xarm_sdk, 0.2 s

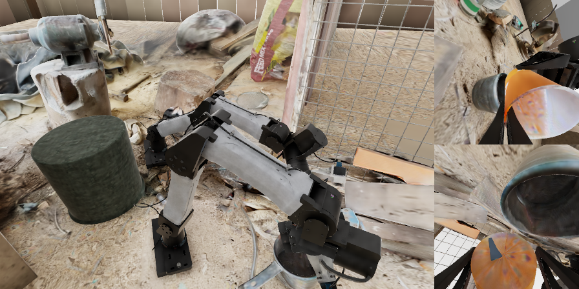R 326 -394 164, 51 47 -73, -86 33 -39, 95. L 357 -335 160, -14 -91 -40, -55 -27 79, 5. Camera 1 -685 695, 22 77 -59, 96 -28 0
right.set_servo_cartesian([325.8, -393.7, 163.7, -151.8, 34.5, -93.9])
right.set_gripper_position(850)
left.set_servo_cartesian([357.4, -334.6, 159.8, 116.7, -27.2, -21.8])
left.set_gripper_position(46)

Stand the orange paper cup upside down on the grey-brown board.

right.set_servo_cartesian([329.6, -394.5, 170.4, -149.5, 31.9, -92.6])
left.set_servo_cartesian([357.4, -334.6, 159.9, 116.7, -27.2, -21.8])
left.set_gripper_position(37)
